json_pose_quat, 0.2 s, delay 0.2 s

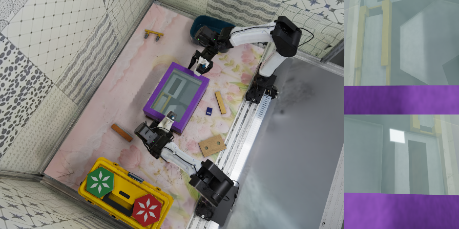R 322 -180 104, 30 63 -72, 93 -4 35, 47. L 338 125 100, 24 -64 -73, -94 4 -34, 46. Camera 158 376 1189, 14 -28 -95, -89 -45 0
{"right": {"position": [0.322, -0.180, 0.104], "rotation": [0.109, -0.627, -0.684, -0.358], "gripper": 0.047}, "left": {"position": [0.338, 0.125, 0.100], "rotation": [0.125, 0.599, -0.711, 0.347], "gripper": 0.046}}

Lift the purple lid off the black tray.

{"right": {"position": [0.364, -0.154, 0.129], "rotation": [0.144, -0.582, -0.692, -0.402], "gripper": 0.046}, "left": {"position": [0.377, 0.092, 0.132], "rotation": [0.158, 0.549, -0.720, 0.394]}}
